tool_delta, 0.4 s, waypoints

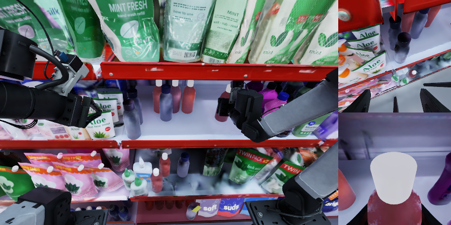R 262 368 530, 4 23 97, 100 -2 -3, 60. L -211 250 303, 23 67 70, 95 -1 -31, 70. Camera 831, 2 64 77, 100 -3 0

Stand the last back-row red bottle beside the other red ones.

R511449530554503489488 L500500500500500500499
